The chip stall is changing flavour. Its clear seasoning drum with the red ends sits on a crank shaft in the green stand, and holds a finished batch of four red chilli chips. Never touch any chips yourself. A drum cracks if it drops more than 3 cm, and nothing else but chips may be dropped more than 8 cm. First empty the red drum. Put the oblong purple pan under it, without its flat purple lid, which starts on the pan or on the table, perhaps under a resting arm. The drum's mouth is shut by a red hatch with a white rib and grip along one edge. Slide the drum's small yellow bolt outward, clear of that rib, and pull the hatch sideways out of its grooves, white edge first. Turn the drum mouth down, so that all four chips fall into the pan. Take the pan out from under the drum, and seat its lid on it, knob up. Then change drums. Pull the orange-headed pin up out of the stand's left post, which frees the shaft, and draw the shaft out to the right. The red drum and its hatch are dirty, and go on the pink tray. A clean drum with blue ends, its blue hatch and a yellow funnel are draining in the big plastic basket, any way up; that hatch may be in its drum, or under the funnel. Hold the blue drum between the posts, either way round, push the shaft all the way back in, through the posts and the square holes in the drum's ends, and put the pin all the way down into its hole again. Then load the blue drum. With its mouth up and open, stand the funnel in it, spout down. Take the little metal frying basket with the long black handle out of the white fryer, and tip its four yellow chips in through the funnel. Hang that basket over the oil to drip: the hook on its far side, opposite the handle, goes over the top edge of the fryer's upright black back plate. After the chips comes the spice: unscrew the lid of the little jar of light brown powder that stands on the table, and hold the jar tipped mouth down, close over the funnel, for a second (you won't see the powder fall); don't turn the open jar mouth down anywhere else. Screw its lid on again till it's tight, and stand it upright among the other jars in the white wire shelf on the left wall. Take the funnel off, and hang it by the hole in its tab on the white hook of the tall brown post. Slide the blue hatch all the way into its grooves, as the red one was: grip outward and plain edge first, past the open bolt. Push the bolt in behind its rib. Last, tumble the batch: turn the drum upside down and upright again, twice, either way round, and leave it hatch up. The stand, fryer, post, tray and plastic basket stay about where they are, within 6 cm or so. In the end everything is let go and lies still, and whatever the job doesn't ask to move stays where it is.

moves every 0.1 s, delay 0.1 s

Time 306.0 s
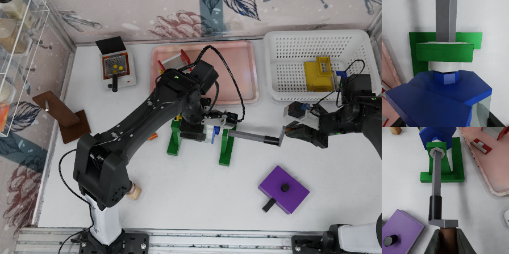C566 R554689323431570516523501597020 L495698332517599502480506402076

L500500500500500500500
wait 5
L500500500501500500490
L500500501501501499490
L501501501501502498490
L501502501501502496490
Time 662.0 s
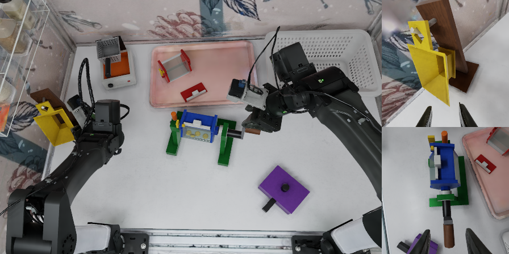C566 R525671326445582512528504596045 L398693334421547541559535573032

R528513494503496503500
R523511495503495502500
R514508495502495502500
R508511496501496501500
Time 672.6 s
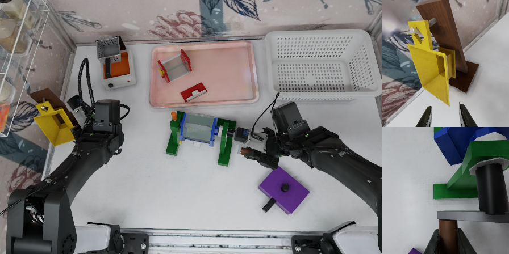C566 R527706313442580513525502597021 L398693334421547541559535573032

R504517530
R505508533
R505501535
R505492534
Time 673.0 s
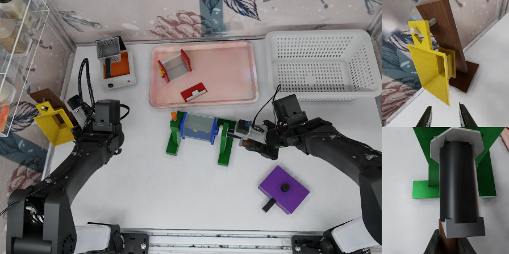C566 R529713323441580513525502597020 L398693334421547541559535573032

R505485534
R505476532504500501490
R504468531506500501490
R503460525507500501490
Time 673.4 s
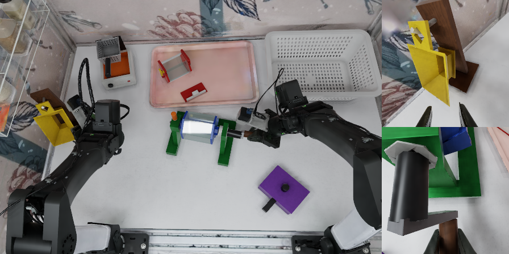C566 R531710330442581509525506597020 L398693334421547541559535573032

R502454518506500502490
R499452506505499503490
R497451496504499503490
R496451485504500503490
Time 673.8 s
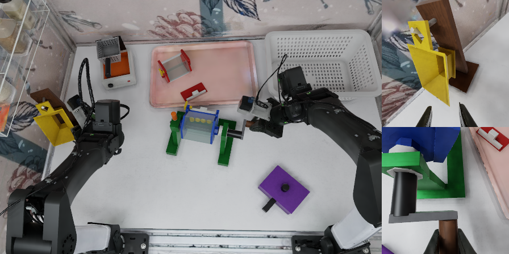C566 R532703334443581511525504597020 L398693334421547541559535573032

R495452476503500504490
R492461467502499504490
R491472460499499504490
R491487456497500504490
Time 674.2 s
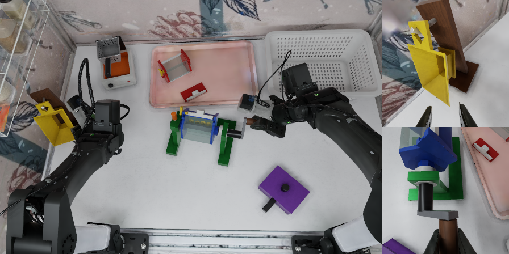C566 R531692330444581516525498597021 L398693334421547541559535573032

R490497454496499504490
R490510456495499504490
R490519459494499504490
R492530465493500503490
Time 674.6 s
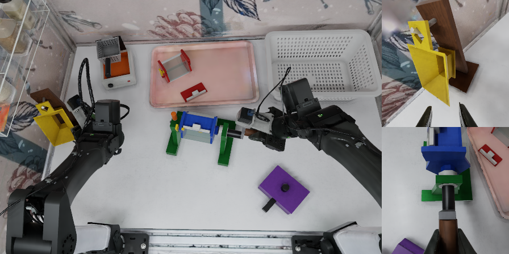C566 R529690321443580520525494597021 L398693334421547541559535573032

R494538472493500502490
R496541485494500502490
R498539498497501501490
R501536509
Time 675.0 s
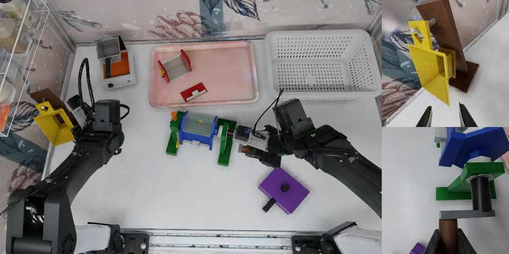C566 R527700312441580515524500597021 L398693334421547541559535573032

R502534516
R504527524
R504522529
R505512532
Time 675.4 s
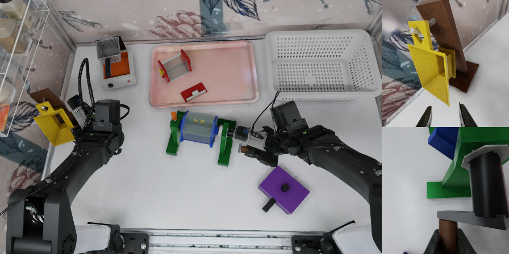C566 R528710317442580514525502597021 L398693334421547541559535573032

R505505534
R505496533
R505489534
R505481532
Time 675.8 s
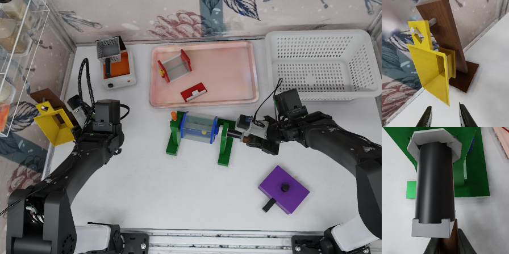C566 R530712326441580511524504597020 L398693334421547541559535573032

R505472533505500501490
R504464528506500501490
R503457523507500502490
R500453512506500502490
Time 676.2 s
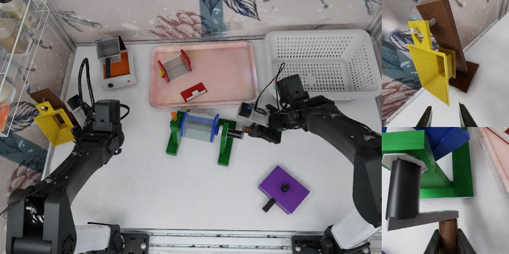C566 R531708332442581510525505597020 L398693334421547541559535573032

R498452501504499503490
R497451490504499503490
R496450482504500504490
R494456472503500504490
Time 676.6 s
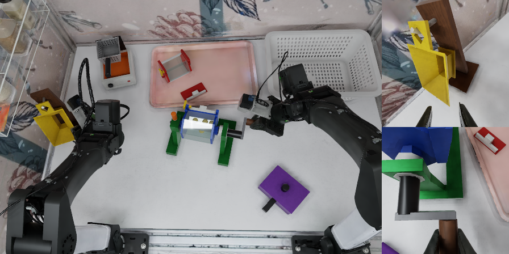C566 R532699334443581513525502597020 L398693334421547541559535573032

R492466467500499504490
R494479470498499504490
R494488472497500504490
R494493473497500504490
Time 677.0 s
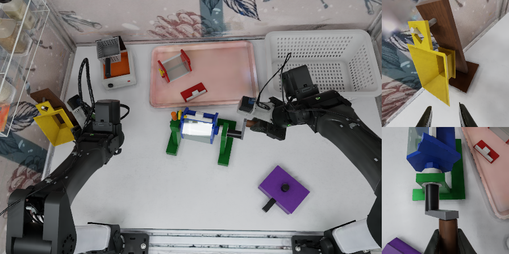C566 R531691329444581517525497597020 L398693334421547541559535573032

R494494475496499504490
R494495476495499505490
R494498477494499504490
R495499477494499504490
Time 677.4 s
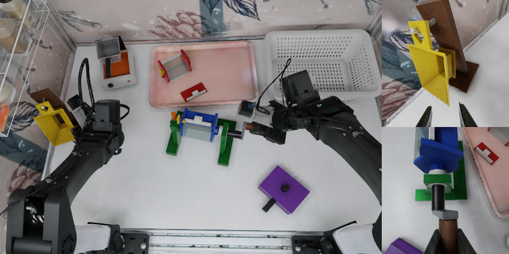C566 R530690326444580519525494597020 L398693334421547541559535573032

R495499478493499504490
R495500479493499504490
R496501481493499504490
R496500481493499504490
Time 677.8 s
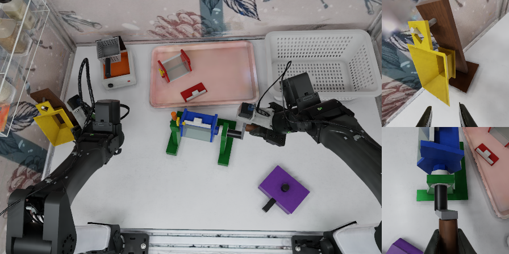C566 R530690325444580520525494597021 L398693334421547541559535573032

R496501481492499504490
R496500484492499503490
R497500487492499503490
R497500490492499504490
R497499492493499504490
R497499494493499504490
R498499494493499503490
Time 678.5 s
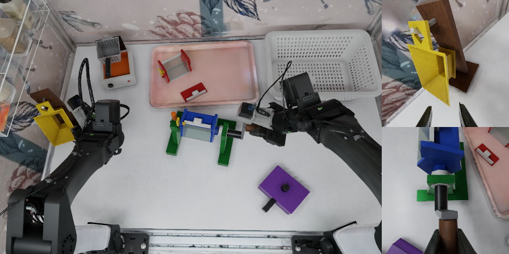C566 R530690325443580519525494597021 L398693334421547541559535573032

R498499494493499503490
R498500494494499503490
R498500493495499503490
R498499493496499503490
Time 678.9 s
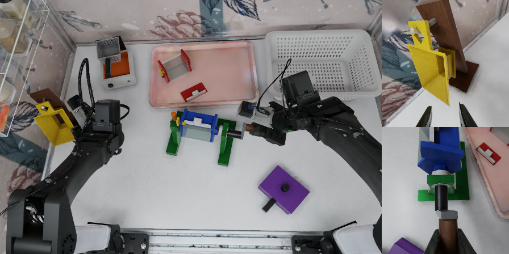C566 R530690325443580518525497597020 L398693334421547541559535573032

R498500493496499503490
R498500494496499503490
R498500493496499503490
R498500493496499503490
R498500493496499503490
R498500494496499503490
R498500494496499503490
R498499494496499503490
R498500494496499503490
R497499490496499503490
R497498486496499503490
R496498481496499503490
R495499476496499503490
R495500475496499503490
R494500477495499503490
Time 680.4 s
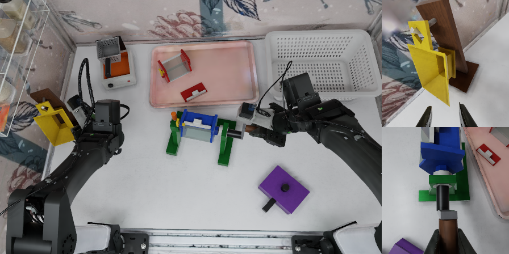C566 R530690325443580519525496597020 L398693334421547541559535573032

R496501482495499502490
R497501485495499502490
R497501485495499502490
R497501485495499502490
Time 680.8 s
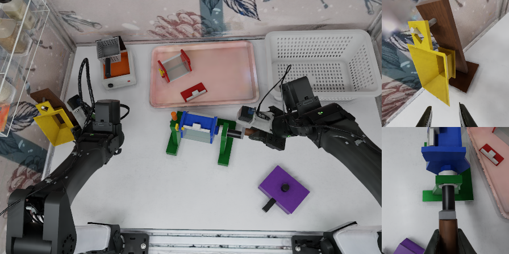C566 R529690322442580518525496597020 L398693334421547541559535573032

R497501485495499502490
R497501485495499502490
R498500490495499502490
R499500495495499502490
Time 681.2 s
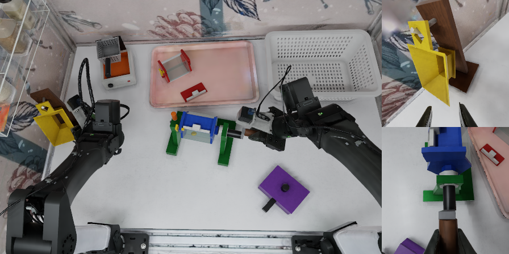C566 R529690321442580518525497597020 L398693334421547541559535573032

R499499498496499502490
R499499502497499502490
R500499505497499502490
R500498507497499502490
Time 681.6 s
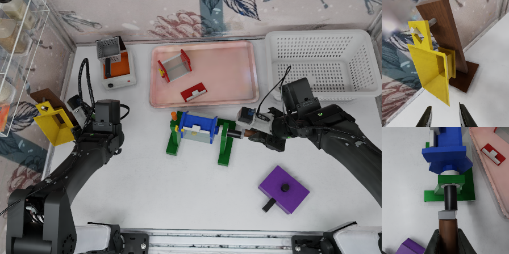C566 R529690321442580517525498597020 L398693334421547541559535573032

R501499510
R502499510
R501499510
R501499511
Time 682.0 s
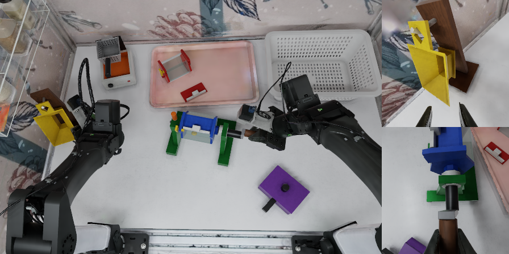C566 R529690321441579513525503597020 L398693334421547541559535573032

R501499511
R501499511
R501499511
R501499511
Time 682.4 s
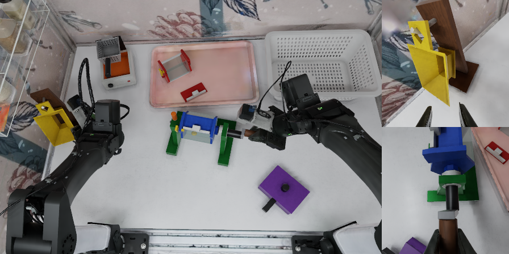C566 R529690321440579512525504597020 L398693334421547541559535573032

R500499509
R500499506
R500499506
R500499506
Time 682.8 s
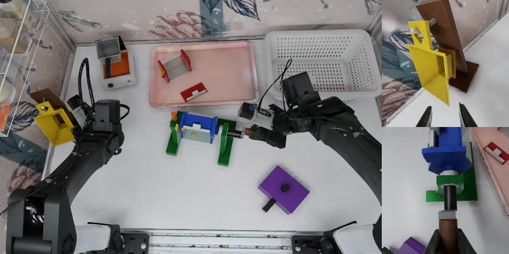C566 R529690322440579512524504597020 L398693334421547541559535573032

R500499506
R500499506
R500499506
R500499506
R500499506
R500499506
R500499506
R500499505503500500490
R500499505503500500490
R500499505503500500530
R500499505503500499530
R500499505503501499525
R502498500
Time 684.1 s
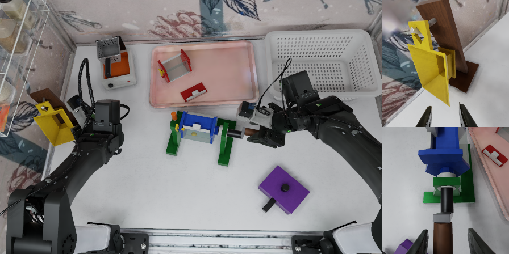C566 R528690324440579513523501597049 L398693334421547541559535573032

R502498497
R503498495
R506495494498501499500
R509492493497502499500
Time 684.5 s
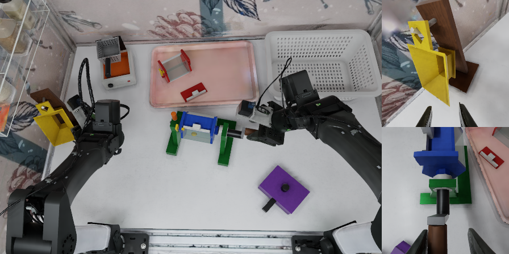C566 R528690325440578515523499597049 L398693334421547541559535573032

R515482490497502499500
R522474488497502499500
R524466484497504501500
R524461481498506503500
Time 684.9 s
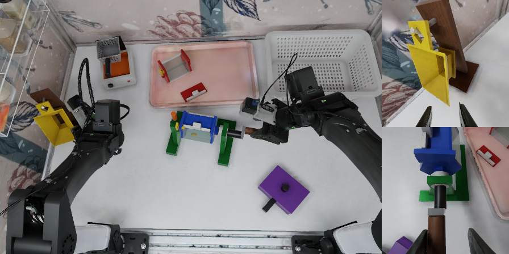C566 R531687326440579516524499597049 L398693334421547541559535573032

R520461479499509506500
R515464477498511508500
R510472477497511509500
R507481478494511508500
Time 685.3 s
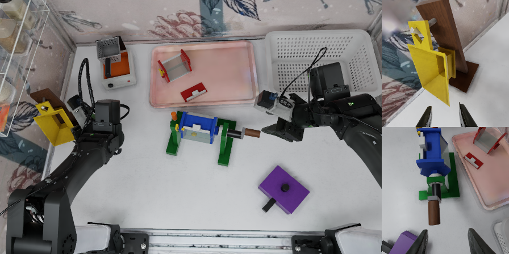C566 R537675325438574526532494595049 L398693334421547541559535573032

R505492480492508506500
R503497484492506504500
R503500486493505503500
R503501486494504503500
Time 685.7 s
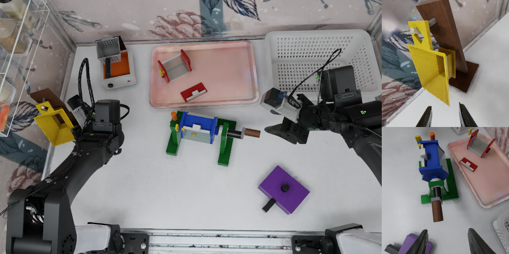C566 R538671323436571529538495593049 L398693334421547541559535573032

R503501486494503502500
R502500486495503502500
R502500487495502502500
R502500487495502502500
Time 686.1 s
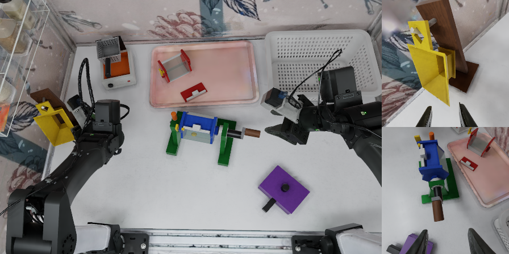C566 R538671323436571529539497592049 L398693334421547541559535573032

R502500487495502502500
R502500487495502502500
R502500487495502502500
R502500487495502502500
R502500487495502502500
R502501488495502501500
R501502491496501500500
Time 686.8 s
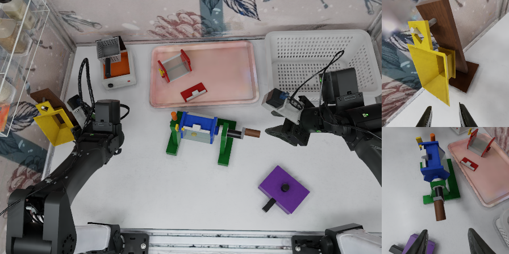C566 R538670321435571529540498592049 L398693334421547541559535573032

R501503494497501500500
R501503496
R500503496
R500501497
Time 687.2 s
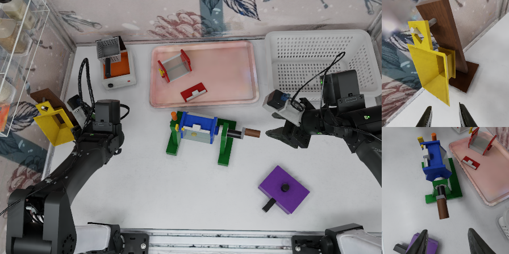C566 R539670320435571529540500591049 L398693334421547541559535573032

R500501497
R500501497
R500501497
R500501497
R500501497
R500502498
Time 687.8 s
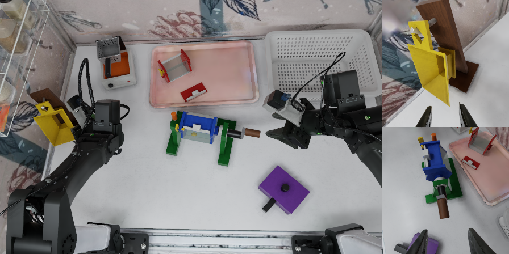C566 R539670320435571529541500591049 L398693334421547541559535573032

R500502499
hold
hold
hold
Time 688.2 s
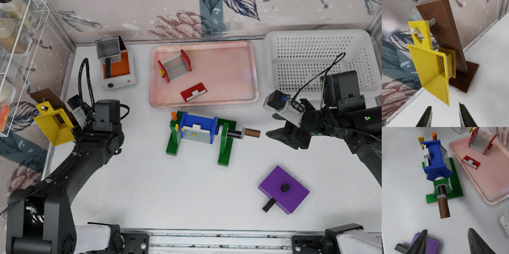C566 R539670320435571528541501591049 L398693334421547541559535573032

hold
hold
hold
hold
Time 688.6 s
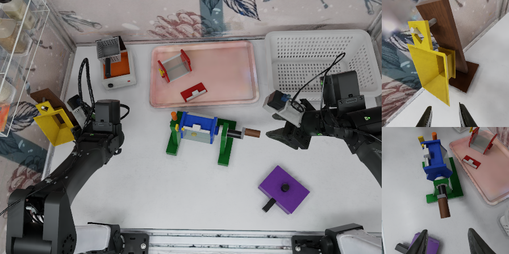C566 R539671320435571528541501591049 L398693334421547541559535573032

hold
hold
hold
hold
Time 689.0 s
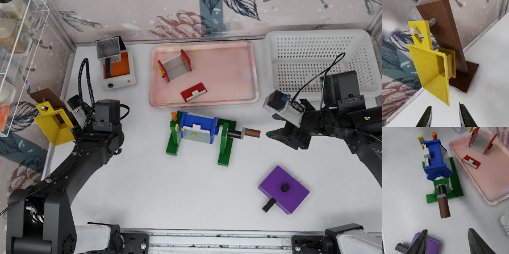C566 R539671319435571528541501591049 L398693334421547541559535573032

done
